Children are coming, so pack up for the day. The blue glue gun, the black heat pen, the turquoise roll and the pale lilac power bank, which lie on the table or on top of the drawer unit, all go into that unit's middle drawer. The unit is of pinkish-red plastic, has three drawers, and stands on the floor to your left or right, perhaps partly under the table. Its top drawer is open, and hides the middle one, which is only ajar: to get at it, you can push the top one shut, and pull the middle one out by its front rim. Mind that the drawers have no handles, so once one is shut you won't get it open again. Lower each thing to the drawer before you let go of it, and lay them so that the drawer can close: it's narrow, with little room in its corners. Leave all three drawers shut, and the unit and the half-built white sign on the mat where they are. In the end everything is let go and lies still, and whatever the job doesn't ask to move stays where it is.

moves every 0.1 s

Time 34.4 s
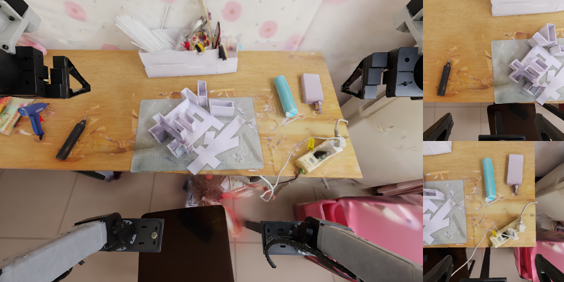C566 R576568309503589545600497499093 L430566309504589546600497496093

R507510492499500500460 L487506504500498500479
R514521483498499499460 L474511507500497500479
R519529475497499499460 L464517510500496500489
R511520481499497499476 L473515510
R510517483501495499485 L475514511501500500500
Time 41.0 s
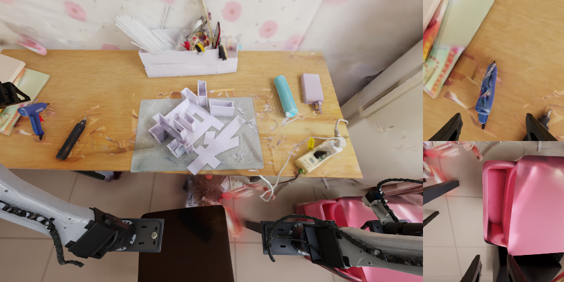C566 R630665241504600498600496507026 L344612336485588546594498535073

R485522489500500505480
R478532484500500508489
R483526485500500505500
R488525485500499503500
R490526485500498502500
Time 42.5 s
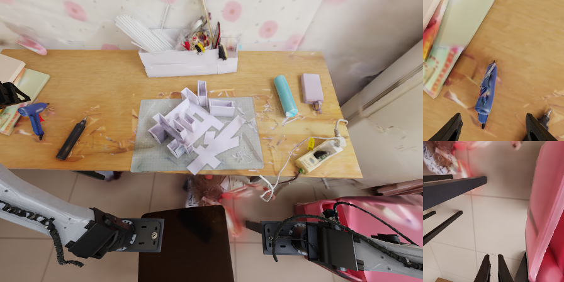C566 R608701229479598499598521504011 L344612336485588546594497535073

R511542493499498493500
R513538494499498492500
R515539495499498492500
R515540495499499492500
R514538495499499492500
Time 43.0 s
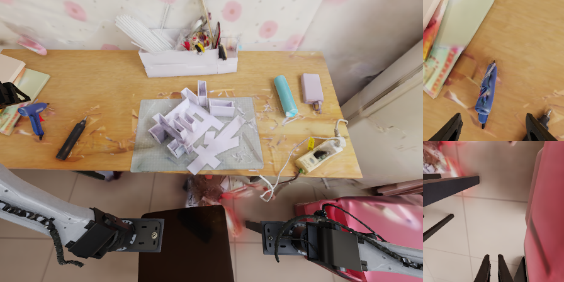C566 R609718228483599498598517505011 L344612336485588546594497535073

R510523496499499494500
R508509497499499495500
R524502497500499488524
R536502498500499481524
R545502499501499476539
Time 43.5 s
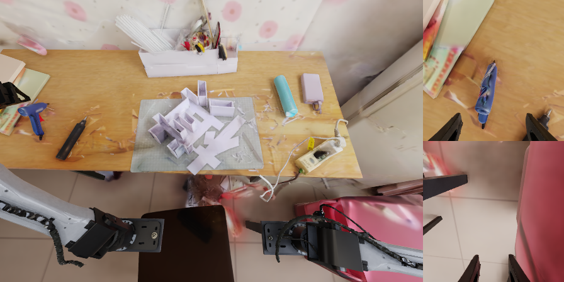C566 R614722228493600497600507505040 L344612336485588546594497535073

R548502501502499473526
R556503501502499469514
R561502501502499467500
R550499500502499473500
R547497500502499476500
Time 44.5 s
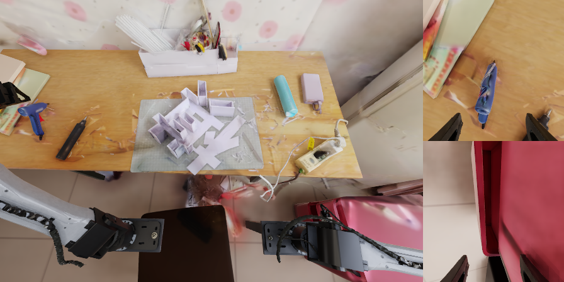C566 R633726229530595499595470505059 L344612336485588546594497535073

R535493499501500487500
R533493500500500487500
R532493500500500488500
R530493500500500489500
R527493500500499490500
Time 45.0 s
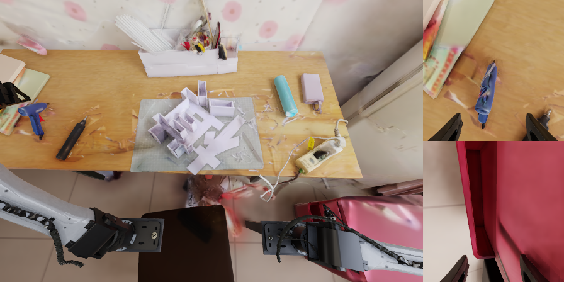C566 R637726229534594499594466505060 L344612336485588546594497535073

R524492499500499490500
R521492499500500491500
R521493499500500491500
R521493500500499491500
R521493500500500491500
R520493499500500492500
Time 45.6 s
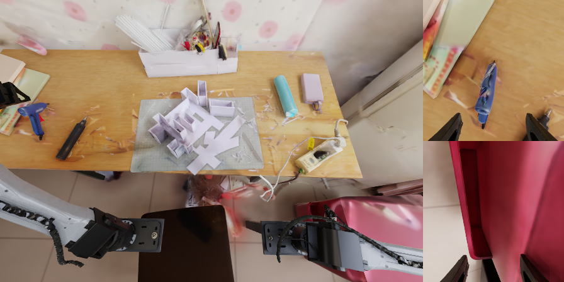C566 R639726229536593499593464505060 L344612336485588546594497535073

R517493500500500493500
R513494500500499494500
R512494500500499495500
R512495500500499495500
R511495500500499496500
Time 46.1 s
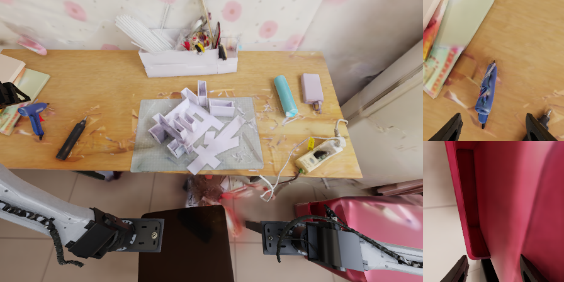C566 R639725229538593499593463504060 L344612336485588546594497535073

R510495500500499496500
R510495500500499496500
R510496500500499496500
R509496499500499496500
R508497499500500497500
R506497499
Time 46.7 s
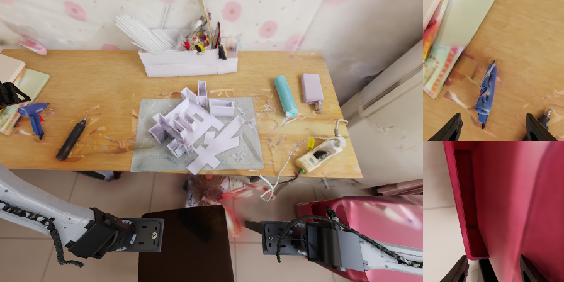C566 R641725229540591500591460505060 L344612336485588546594497535073

R504498499
R502499498
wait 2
R498500498
R498501499
R498501499
R486510498 L498502499500504500500
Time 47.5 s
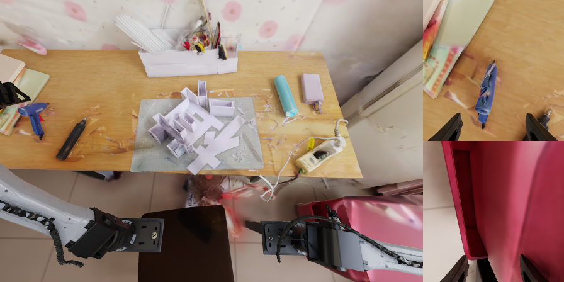C566 R643724229542591500591458505060 L344612336485588546594498535073

R475519497 L495504498500508500500
R464527497 L493506497500511500500
R466540499 L492511496499512499500
R468549500500500506500 L495515495499513498500
R469556503501500509500 L497515496499514498500
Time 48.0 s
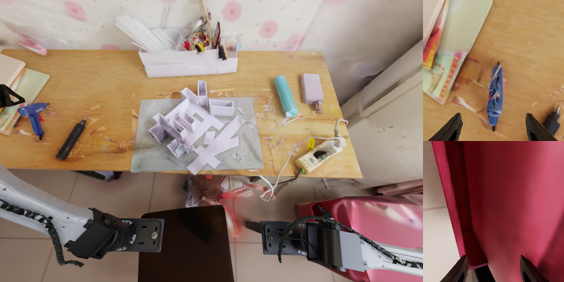C566 R644733228549587499587451506060 L340613335489587548597499525073

R467544504501500510500 L501512497499512497500
R466545504502500511500 L503509499499508498500
R468547504502500511500 L505507500500505498500
R466549505502501511500 L506507500500503497500
R465549505502501511500 L504521505500503497500
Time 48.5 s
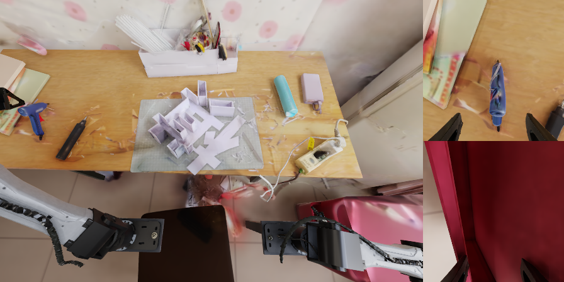C566 R645745227551586498586449506059 L339614335492587548598499518073

R500500500500500500500 L500500500500500500500
R500500500 L500500500
R492497501500500503500 L501498500
R489498501500500504500
R486500501500500505500 L501498500
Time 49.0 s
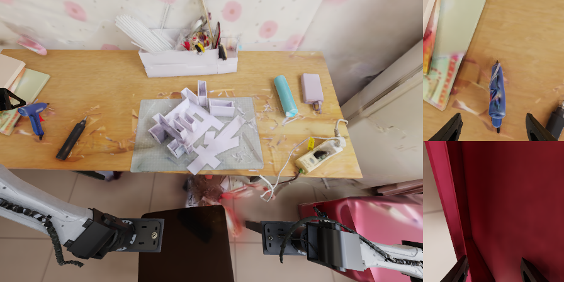C566 R649743227555584498583445507060 L339614335492587548598499517073

R486503501500500505500 L500498499
R486504501500500505500 L500498499
R486504501500500505500
R478502503501501509500 L500498500
R469501504501501513500 L500498499
R460502506502501517500 L500498499
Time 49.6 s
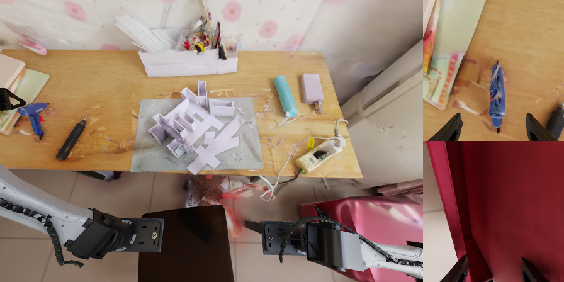C566 R648740227554584498584446507060 L339614335492587548598499518073

R452507507502501520500 L500498499
R453518507502501520500
R456527507502501518500 L500498499
R461533505501502516500
R462537505501502514500
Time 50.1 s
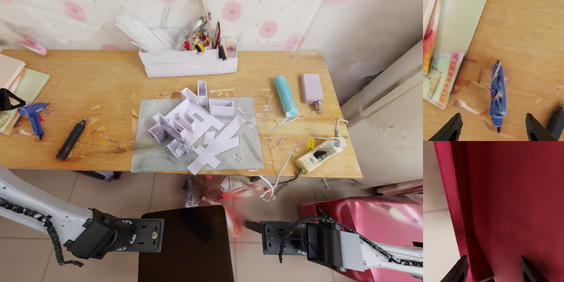C566 R648740227550586499586450507060 L339614335492588548598499518073

R455542506501502516500
R454543506502502515500
R455540506502502515500
R454538506502502515500 L500498500
R451539506502502516500
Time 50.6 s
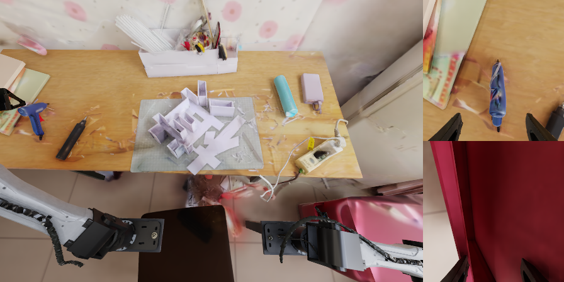C566 R649745227552586499585448507059 L339614335492587548598499518073

R451539506502502517500
R448542507502502518500
R442543507502502520500
R500500500500500500500
R500500500
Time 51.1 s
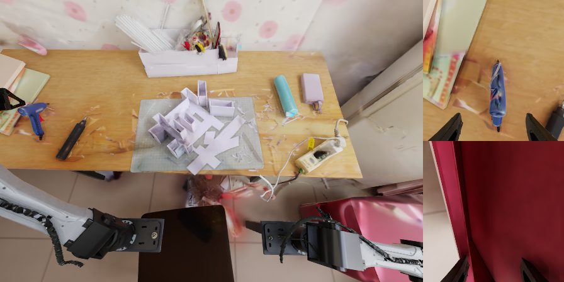C566 R653744227556583499583444507059 L339614335492587548598500518073

R497496500
R499496500
R497491500
R494488500
R489489501500500504500
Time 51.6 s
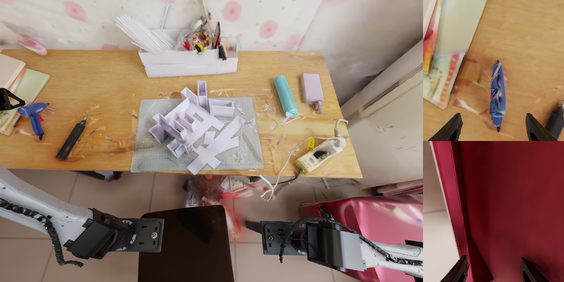C566 R653741227556583499583444507060 L339614335492587548598500518073

R485494502500501507500
R482500503501501509500
R479505503501501511500
R476508504501502512500
R474510505501502514500
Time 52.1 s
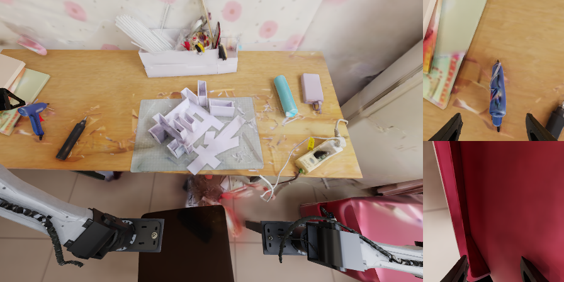C566 R653738227554584499584446507060 L339614335492587548598500518073

R471511506501502515500
R468512505501502516500
R468513504502503515500
R469513503501503514500
R469514503501503513500
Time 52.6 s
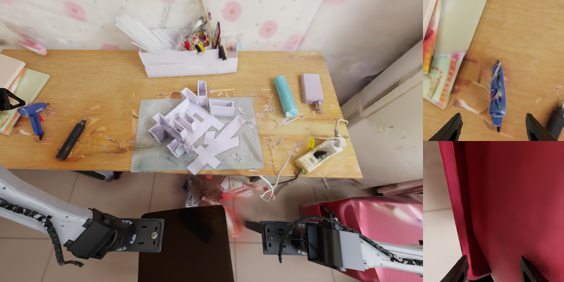C566 R652737228550586499586450507060 L339614335492587548598500518073

R469514503501502512500
R470514503501502512500
R470514503501502512500
R472513502501502511500
R478510502501502508500
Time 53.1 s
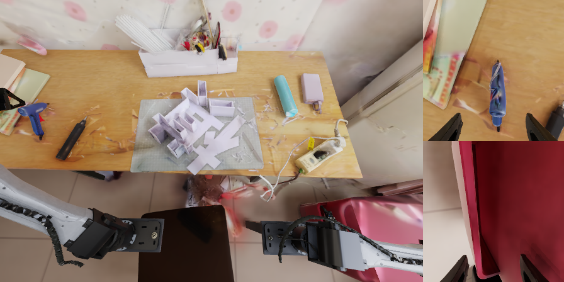C566 R648739228545590499589456506060 L339614335492587548598500518073

R484508502501501505500
R490505501500500503500
R493504501
R494504501
R495503501
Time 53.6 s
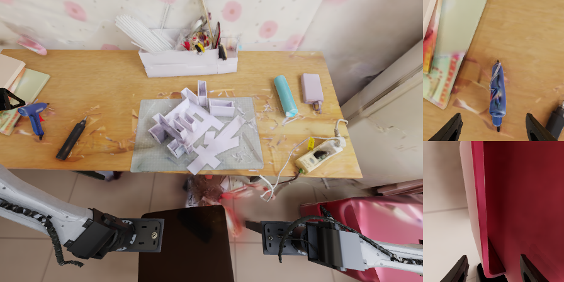C566 R646740228542591499591458505060 L339614335492587548598500518073

R495503501
R496503501
R498501501
hold
R502499500
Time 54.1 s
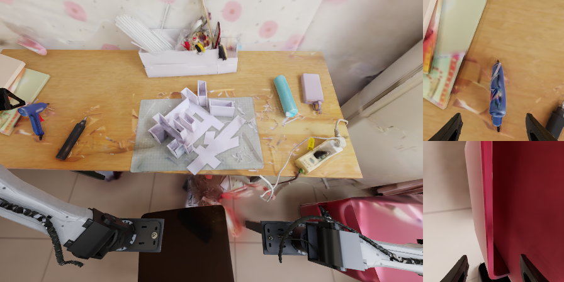C566 R644740229541591499591459505060 L339614335492587548598500518073

R502499499
R502499499
R502499499
R502499499
R502499500
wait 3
R501503500
R501506500
R501506500
R500508500
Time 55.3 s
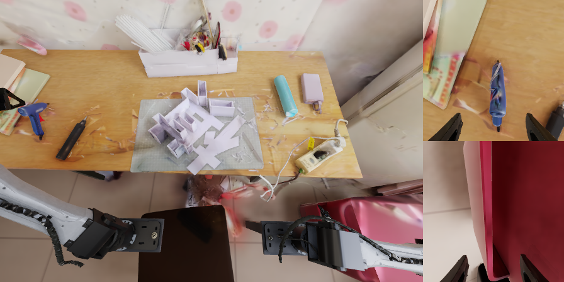C566 R644741229541591499591459505060 L339614335492587548598500518073

R500508500
R500507500
R500508500
R501509499
R501508500
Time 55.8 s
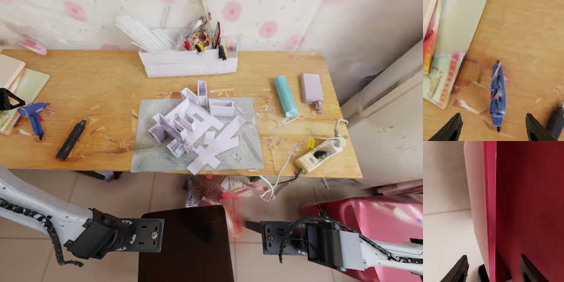C566 R645744229542591499591458505060 L339614335492587548598500518073

R500508500
R499508500
R500508500
R499508500
R498509500
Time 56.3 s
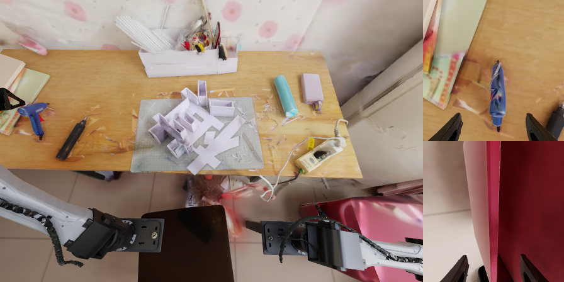C566 R645746229542591499590458505060 L339614335492587548598500518073

R498508500
R498506500
R498504500
R499503500
R498503500
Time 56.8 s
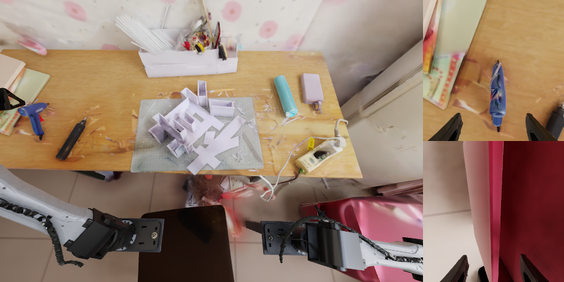C566 R645748229543590499590458505060 L339614335492587548598500518073

R498503500
R498503500
R498502500
R498501500
hold
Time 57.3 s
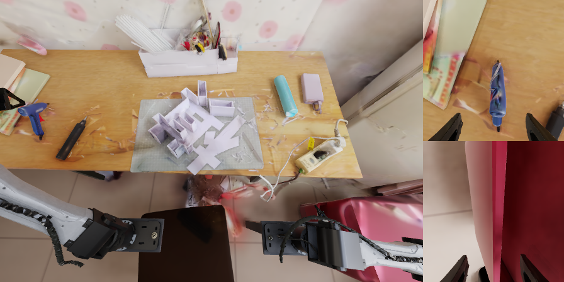C566 R645748229541591499591459505060 L339614335492587548598500518073

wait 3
R500503500
R500506500
R500506500
R500506500
R500506500
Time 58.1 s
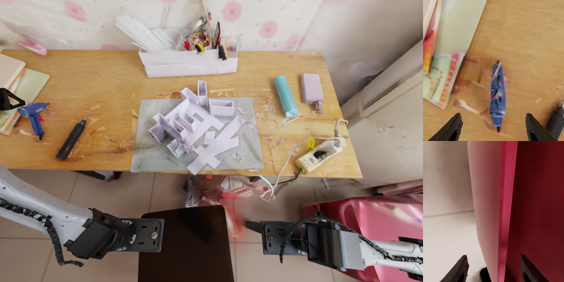C566 R644750229541591499591459505060 L339614335492587548598500518073

R502504499
R501502500
hold
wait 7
R501503500
R500506500
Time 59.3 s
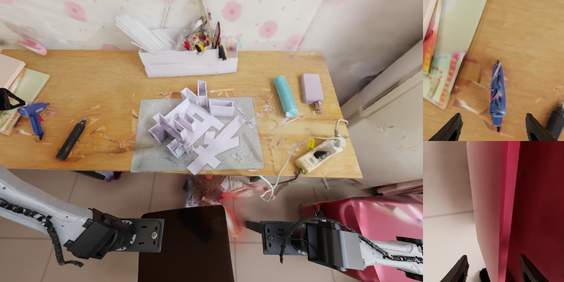C566 R645751229542591499591458505060 L339614335492587548598500518073

R499506500
R496507500
R496508500
R498506500
R497507500
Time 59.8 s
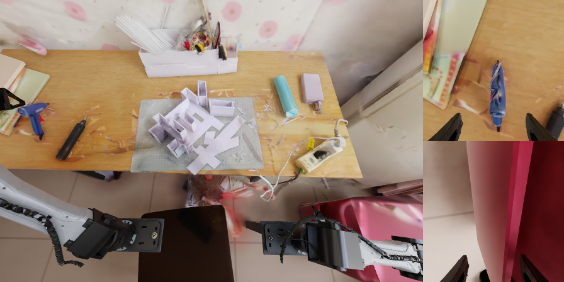C566 R645754229542591499591458506060 L339614335492587548598500518073

R497508500
R498507500
R497507500
R497507500
R498506500
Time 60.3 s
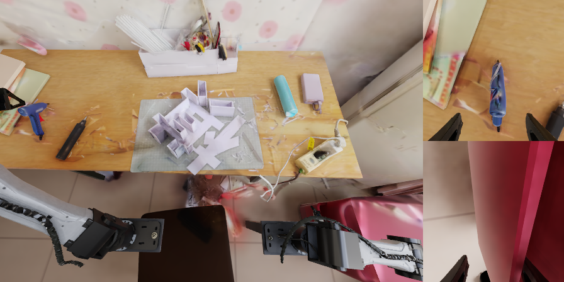C566 R645757229542591499591458506060 L339614335492587548598500518073

R497504500
R497502500
R498501500
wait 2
R487501499500501505500 L502514504500502498500
R477501498500501510500 L505527508500504497500
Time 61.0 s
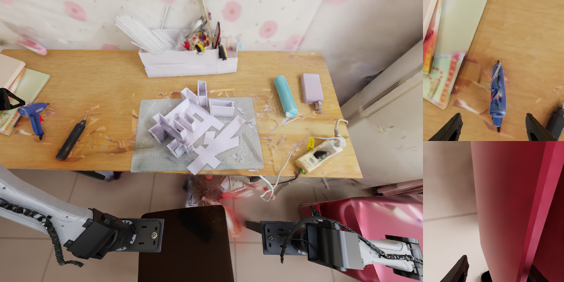C566 R643758229541591499591459505060 L339614335492587548598500518073

R466500498500500517487 L504536510500503497500
R459498498499500522486 L502542510499503497500
R452498498499500527478 L501541512499502497500
R447498497498500530485 L500537511
R446499497498500528492 L500530509
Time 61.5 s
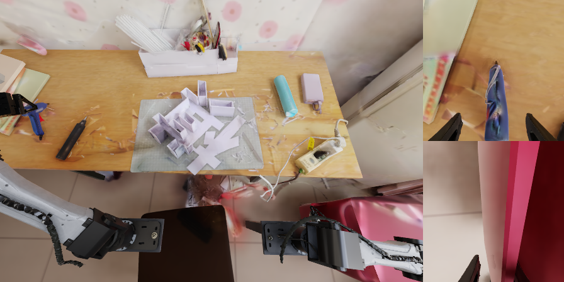C566 R635757229524597499597476506034 L339624337494587548599498516073

R446499497499500526500 L500526507
R449499498499500521500 L501521505
R452498498499500518500 L502519504
R456497498499500515500 L503518503499501497500
R459496498499499513500 L504518502499501497500
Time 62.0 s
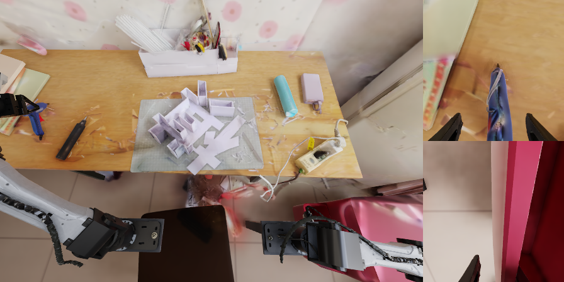C566 R624757228510599498599490505033 L338625338493587549599499516073

R458496498499499512500 L504517502499501497500
R452496499500499514500 L504517501499500497500
R453497500500500514500 L504515501499500497500
R456497502500499514500 L503510501
R459498503501500514500 L501504501500500499460
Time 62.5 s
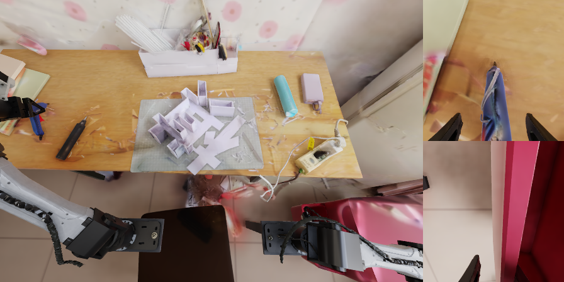C566 R622756227510600498599490505033 L339630339495588548599497515063

R462498503501500513500 L500499500500500500460
R465498502501500513500 L499498500500500500460
R465498502500500513500 L499498500500500500467
R466498503501500512500 L499498500500500500476
R467498503501500512500 L499498500500500500476
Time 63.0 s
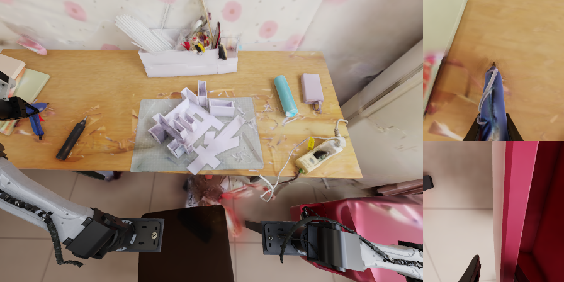C566 R619756227508600497600493505033 L339630339496588548599497515025

R470499503501500511500 L499498500500500500476
R476500503501500510500 L499498500
R482501503501500508500 L499498500
R496496503501500505500 L499498500
R509491503 L499498500
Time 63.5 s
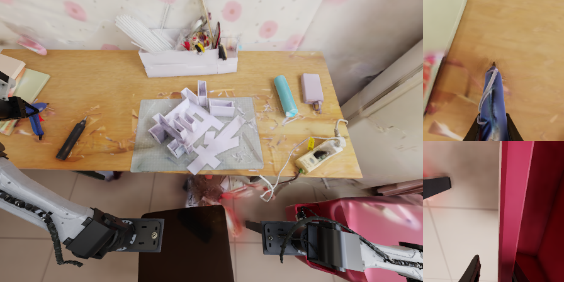C566 R612755228498600498600503505033 L339630339496588548599496515025

R514483502
R518477500500500496500
R521467500500500494500
R523460500500500493500
R524466500500500493500
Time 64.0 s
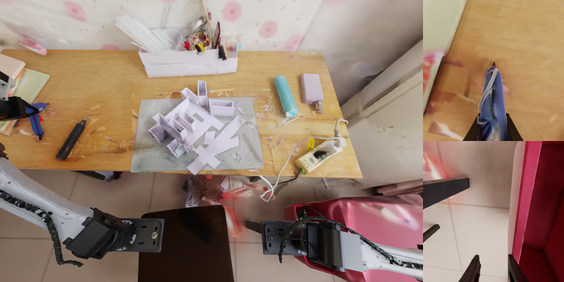C566 R604744229487599499599513506033 L339630339496588548599496515025

R544459497499500487500 L499483501
R563450494498500481500 L499467501
R565459494498500480500 L499469501
R568454495498500478500 L501459499
R566450496498500479500 L505453496
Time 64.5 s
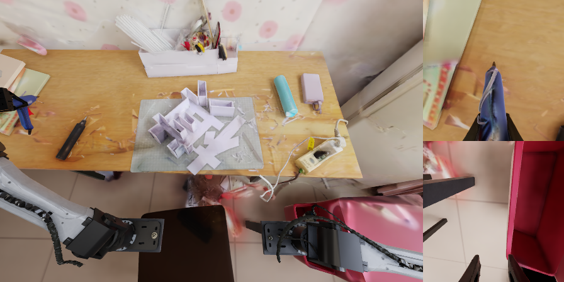C566 R606726228488599499599512506033 L338619340495587549599498515025

R560444498499500480500 L505460496
R561461498499500480500 L506477496
R562469498499501480500 L510502493496500496490
R555469499500501482500 L509510493496500495490
R551468500500501483500 L505507495498499497490
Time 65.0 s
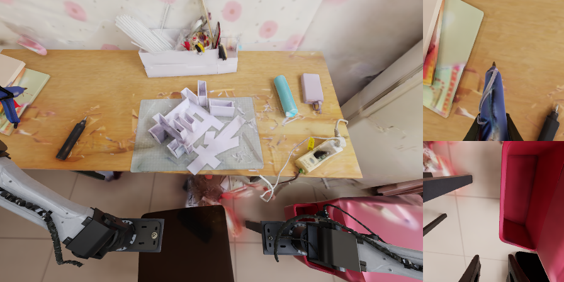C566 R611710228492600498599508506033 L338610340494587549599498515025

R555468500500501482500 L503506497
R556472500500501481500 L502504498
R553474501500501482500 L499497500
R551476501501501483500 L498495501
R552479500501501483500 L499495501
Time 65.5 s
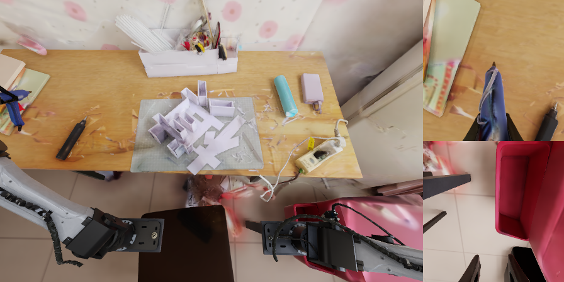C566 R613701228494600498600506506033 L339612339497588547599496515025

R552482500501501482500 L499495501
R551484501501501482500 L499495500
R551485501501501482500 L499494501
R552484501501501482500 L499493501
R554483500501501482500 L499493500
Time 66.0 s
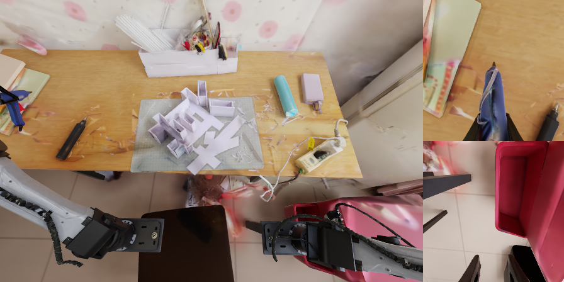C566 R614697228494600498600506506033 L339613339496588548599495516025

R554485500501501482500 L499494500
R552488501501501482500 L500494500
R551491501501501482500 L500494500
R551492501501501482500 L500494500
R552492501501501482500 L500496500
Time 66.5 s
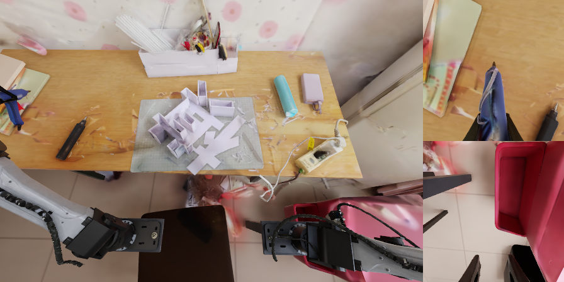C566 R614695228494600498600506506033 L339612339496588548599496516025

R552492501501500482500
R548493500500500483500
R540495499500500485500
R527497498499501489500
R516499498499500493500
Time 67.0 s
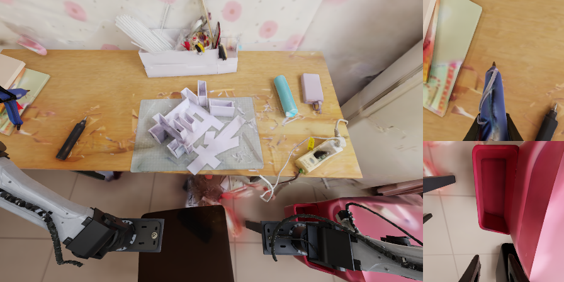C566 R624694228506600499600494505033 L339611339495587548599496516025

R509500498499500496500
R505500499
R502500499
hold
hold
